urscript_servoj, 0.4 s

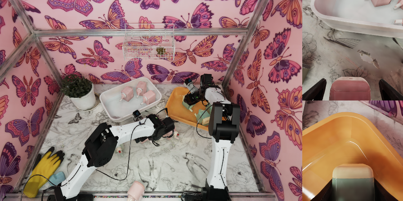R joints -4 132 105 -35 -21 -33, 555 -288 66, 48 33 -81, 55 -83 -1, 55. L joints -57 135 110 -71 -44 -97, 341 6 65, 55 44 -71, 63 -78 0, 88. Camera -132 -60 879, 64 1 -77, 0 -100 -1
servoj([-0.0695, 2.2997, 1.8364, -0.6089, -0.3615, -0.5691]) # right
rq_move(103) # right
servoj([-0.9900, 2.3633, 1.9283, -1.2329, -0.7670, -1.6988]) # left
rq_move(14) # left

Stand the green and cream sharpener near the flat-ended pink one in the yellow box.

rq_move(213) # right
servoj([-0.9927, 2.3590, 1.9022, -1.2154, -0.7707, -1.6849]) # left
rq_move(13) # left
